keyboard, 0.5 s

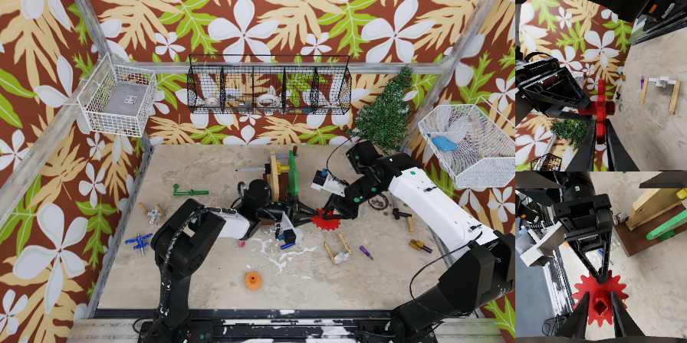R 199 659 401, -54 84 1, 36 22 91, 30. L 168 686 407, 99 4 -12, -7 97 -23, 9. Camera 874, 0 77 64, 100 0 0

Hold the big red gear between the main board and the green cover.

R> d16 r25 s3 k1 q1 x1 L> x9
